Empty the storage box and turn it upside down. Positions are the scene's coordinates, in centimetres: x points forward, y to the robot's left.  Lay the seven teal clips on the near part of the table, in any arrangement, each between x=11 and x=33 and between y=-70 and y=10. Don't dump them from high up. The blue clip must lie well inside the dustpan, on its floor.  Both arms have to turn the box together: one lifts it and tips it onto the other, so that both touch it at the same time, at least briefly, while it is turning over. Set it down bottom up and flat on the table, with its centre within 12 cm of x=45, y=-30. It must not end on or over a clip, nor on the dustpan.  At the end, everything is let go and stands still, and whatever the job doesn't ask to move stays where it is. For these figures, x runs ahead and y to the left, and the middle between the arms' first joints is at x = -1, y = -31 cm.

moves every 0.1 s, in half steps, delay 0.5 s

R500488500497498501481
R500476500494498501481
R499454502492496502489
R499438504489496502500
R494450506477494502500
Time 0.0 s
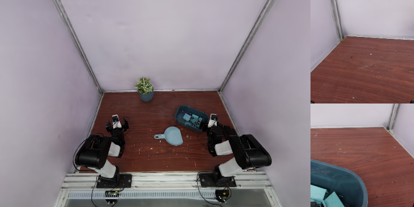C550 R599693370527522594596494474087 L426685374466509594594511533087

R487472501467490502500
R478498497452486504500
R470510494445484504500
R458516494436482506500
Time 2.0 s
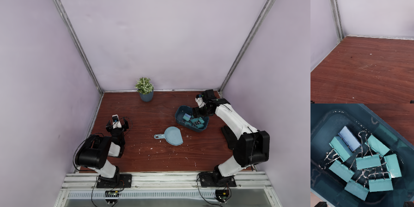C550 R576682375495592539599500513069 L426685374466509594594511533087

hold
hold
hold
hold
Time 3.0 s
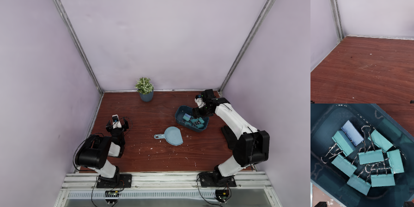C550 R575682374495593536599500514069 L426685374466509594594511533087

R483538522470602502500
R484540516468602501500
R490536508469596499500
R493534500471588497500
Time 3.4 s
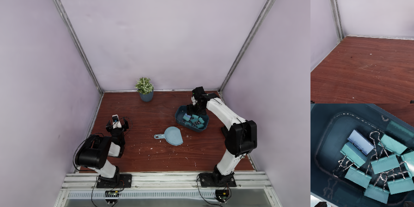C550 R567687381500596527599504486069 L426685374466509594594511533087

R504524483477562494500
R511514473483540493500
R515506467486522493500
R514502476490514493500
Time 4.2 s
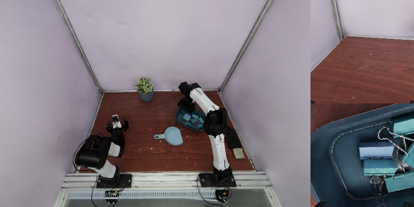C550 R559695388507600505568499427069 L426685374466509594594511533087

R508504496
R508504496
R506504499
R503504499
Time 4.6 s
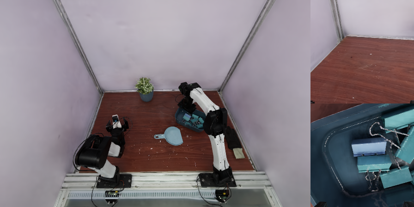C550 R559694387508600503565497424069 L426685374466509594594511533087

R501504498
R501504498
hold
hold
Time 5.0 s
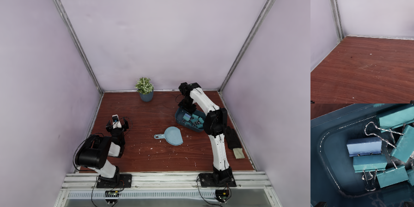C550 R560694386510600503565496424069 L426685374466509594594511533087

hold
hold
R505528503501502503500
R511554502499504504500
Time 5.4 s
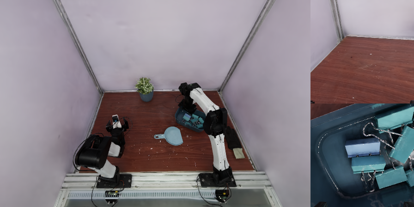C550 R560694386510599502565495424069 L426685374466509594594511533087

R512576503501504506500
R509570516509506508500
R503550528517504511500
R497532534518504512500
R494512530517502511500
R495502526513502509500
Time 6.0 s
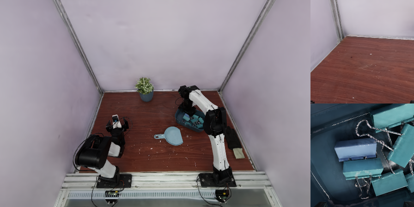C550 R562704382512599495565488425069 L426685374466509594594511533087

R497494519511502509500
R495490511506500509500
R496488507504500508500
R495488504503500509500
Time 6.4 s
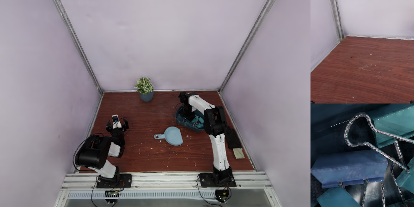C550 R563715383511599497564491423069 L426685374466509594594511533087

R493486503502500508500
R493486503502500508500
R494486501503500507500
R494486501503500507500
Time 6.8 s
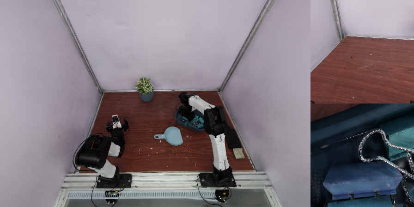C550 R563716385511599501563493423069 L426685374466509594594511533087

R496488499
R497490501
R497492501
R501494503
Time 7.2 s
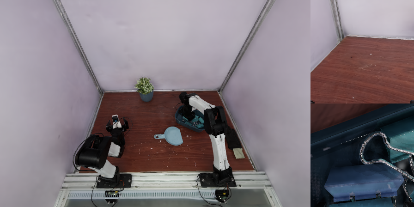C550 R563716385510599501563494423069 L426685374466509594594511533087

R501494503
R502494501
R502496501
R503496502
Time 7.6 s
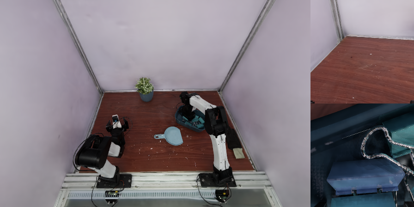C550 R562715385507600501563497423069 L426685374466509594594511533087

R503498502
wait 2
R502500501499500497495
R502500501499500497495
R503500502499500497492
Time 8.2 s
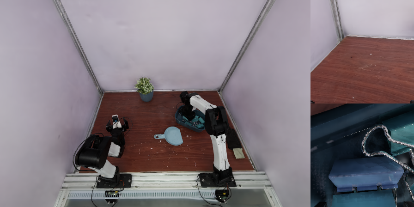C550 R562715385506600502563497422069 L426685374466509594594511533087

R503500502501500498492
R502500501501500498492
R501500503500500500492
R501500503500500500492
R499500502500500500492
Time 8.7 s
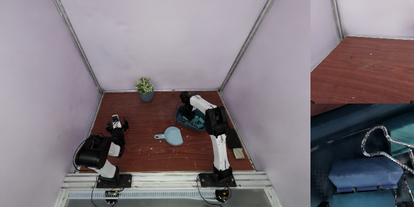C550 R562715385507600502563497423063 L426685374466509594594511533087

R499500502500500500492
R499500502500500500495
R501500503500500500495
R499502502500500500506
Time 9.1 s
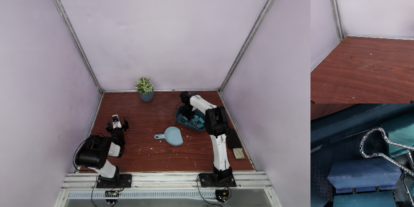C550 R563715385507600502563497423052 L426685374466509594594511533087

hold
R501486498
R501468498
R502440497
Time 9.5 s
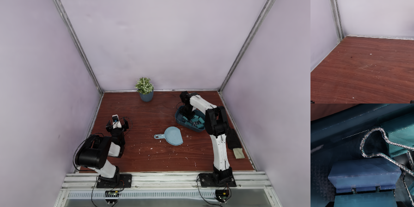C550 R563714385507600502563497423051 L426685374466509594594511533087

R503418495
R504400483497498501500
R504388472496494499500
R503398456496492499500
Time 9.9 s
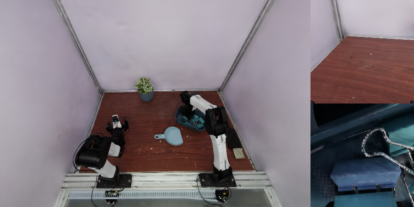C550 R562713386507600502563497423051 L426685374466509594594511533087

R501408448493490500500
R501440455493492500500
R498466470494494501500
R496488481496496499500
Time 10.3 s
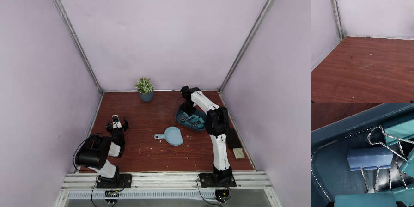C550 R562700387507600504564498423051 L426685374466509594594511533087

R494494487
R492494490
R493494493
R493494496
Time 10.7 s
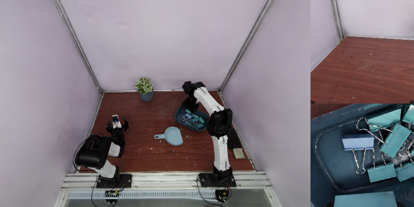C550 R563689383507600502566497425051 L426685374466509594594511533087

R498494496
R499494497
R499496497
hold
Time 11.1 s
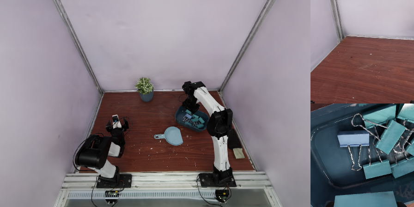C550 R563689382508600501567495425051 L426685374466509594594511533087

R499504497
R499506497
R498506499
R497504501
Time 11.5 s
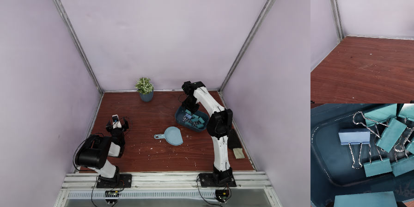C550 R563688381507600502567496426051 L426685374466509594594511533087

hold
hold
hold
hold
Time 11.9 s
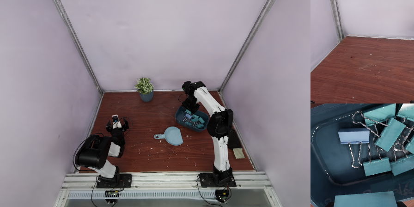C550 R563688381508600502567496426051 L426685374466509594594511533087

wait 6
R500502471498486503500
R498502441495472504500
R498500395494452506500
R491482376499436509500
R487480361501426513500
R486486359500420514500
R487522364498424513500
R489552372497428512500
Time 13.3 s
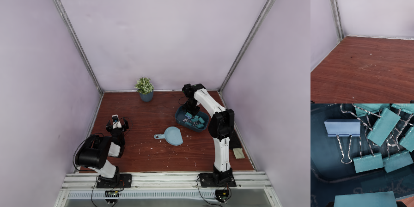C550 R563691372508600495573491433051 L426685374466509594594511533087

R489586390498440511500
R487604407501450510500
R486602445505466511500
R483592474508476510500
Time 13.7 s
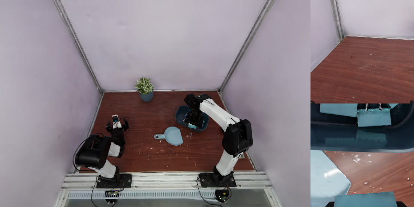C550 R563689347504600494593494464051 L426685374466509594594511533087

R481572507512488511500
R483562518511492509500
R488542518507496507500
R491528513504498505500
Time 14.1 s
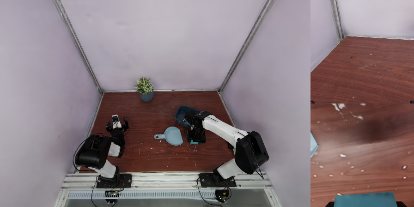C550 R564705326505599487599494491051 L426685374466509594594511533087

R494514508
R498510503
R501510498
R502510497
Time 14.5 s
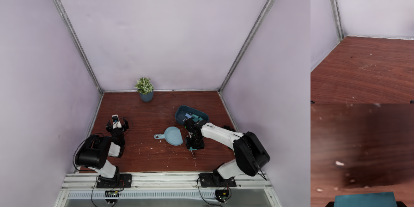C550 R562714326502600491600497495051 L426685374466509594594511533087

R503510495
R502506497
R501504498
hold
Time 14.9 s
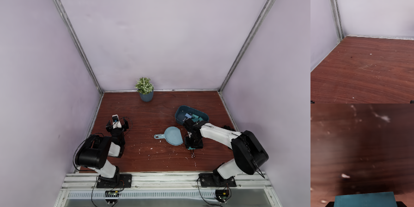C550 R561715328501600493600499495051 L426685374466509594594511533087

hold
hold
R501500498500500500522
R501500498500500500522
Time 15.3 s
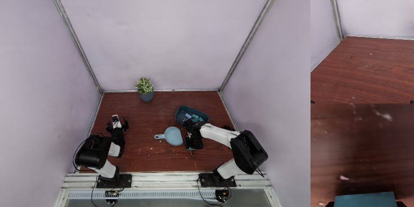C550 R561716327501600492600498496051 L426685374466509594594511533087

R500500500500500500514
hold
hold
hold
hold
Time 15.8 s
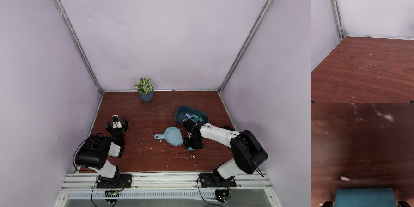C550 R561716327501600492600499496071 L426685374466509594594511533087

hold
R501468503
R501436506
R509404537505500496500
R519382568511498495500
R537390599512498489500
R553410612509496482500
R559448621506494477500
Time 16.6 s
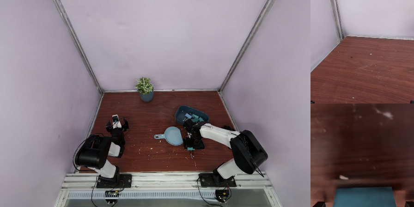C550 R562715327502600491600498496072 L426685374466509594594511533087

R561472625505494474500
R561488632509492475500
R558494640512492474500
R553496629513494477500
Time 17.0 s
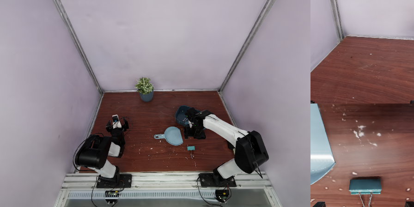C550 R563697344500600500600500494072 L426685374466509594594511533087

R547498618513494480500
R534496571508496484500
R523492537505496489500
R513490513503498492500
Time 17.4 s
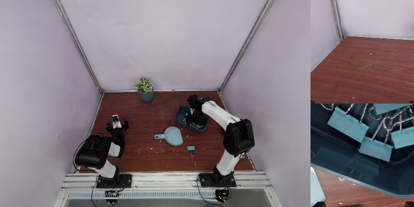C550 R570695366510599504599491495072 L426685374466509594594511533087

R509490508503498495500
R509492508503500495500
R509492508
R507492507
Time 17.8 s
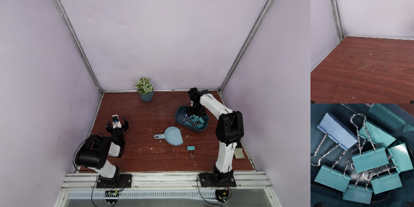C550 R575696379516598508599485497072 L426685374466509594594511533087

R506494506
R503498502
hold
hold
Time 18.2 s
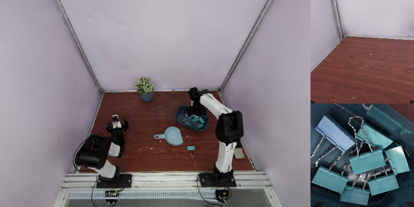C550 R576695380517598509599483498072 L426685374466509594594511533087

hold
hold
R507530504
R512556511
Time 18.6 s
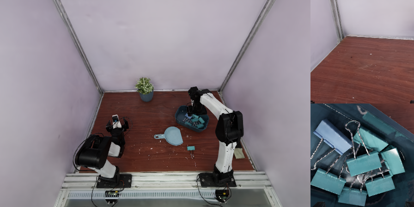C550 R576694381518598510598482497072 L426685374466509594594511533087

R517584511498502499500
R516600513
R508588513
R503570514
R500546514509500501500
R497532512508500503500
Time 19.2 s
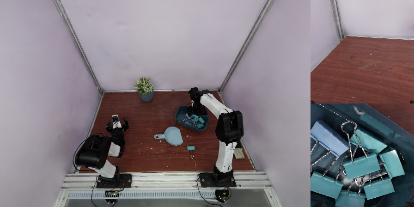C550 R578699381519598508598482496072 L426685374466509594594511533087

R497522508
R499516504
R498514499
R499514494
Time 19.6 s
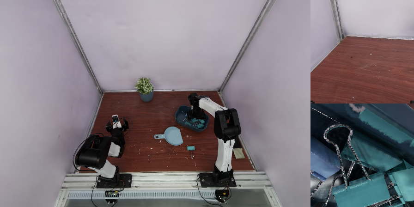C550 R580711381519598507598481496072 L426685374466509594594511533087

R499514494
R498514492
R499510494
R498506496
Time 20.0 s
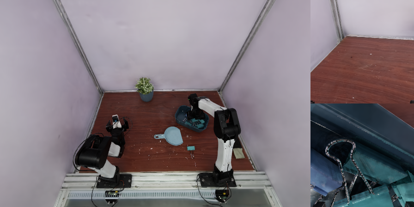C550 R580712383519598510598482495072 L426685374466509594594511533087

hold
hold
hold
hold
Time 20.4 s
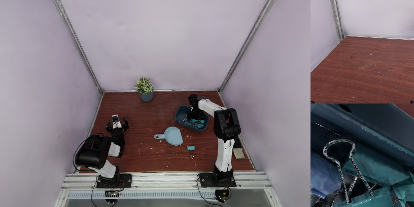C550 R580714382519598509598482495072 L426685374466509594594511533087

R498500499500500500495
R498500499500500500495
R498500499500500500492
R500498500498500499492
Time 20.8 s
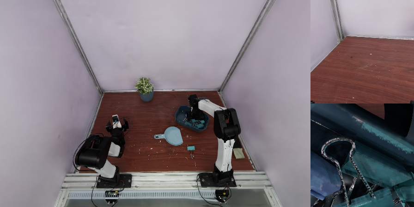C550 R580714382519598509598482495072 L426685374466509594594511533087

R501498498498500499492
R501498498498500499492
R502498501501500498492
R502498501501500498492
R502498501501500498492
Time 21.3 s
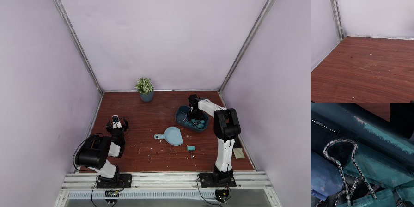C550 R579714382518598510598483495062 L426685374466509594594511533087

R503498499501500498495
R503498502501500498495
R503498502501500498506
hold
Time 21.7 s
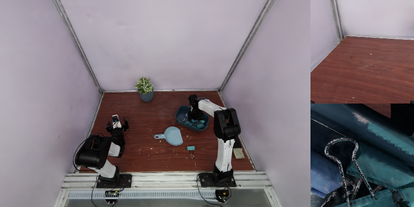C550 R579714382518598510598483495055 L426685374466509594594511533087

R502478494
R501456488
R499420473
R499384458
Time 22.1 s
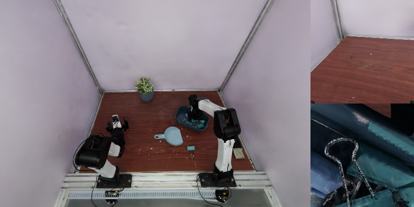C550 R579714382518598510598483495055 L426685374466509594594511533087

R497360436502496504500
R496352420504492508500
R494378407501490510500
R494410400495486511500
R491454424491488511500
R488480453492492509500
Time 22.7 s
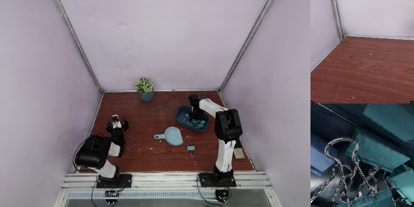C550 R580705377519598507598481497055 L426685374466509594594511533087

R486490478496494509500
R484492487499496509500
R485492490500496507500
R487490491502496508500
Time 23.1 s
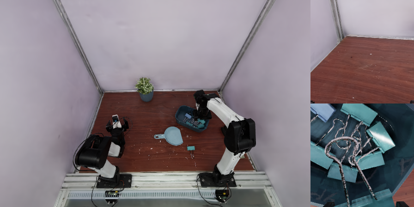C550 R582689365517598509598483500055 L426685374466509594594511533087

R488490492501498506500
R492490494
R494490498
R497494501
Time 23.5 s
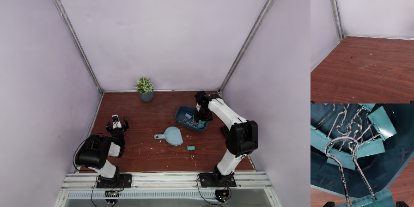C550 R581689364516598507599484501055 L426685374466509594594511533087

hold
hold
hold
hold
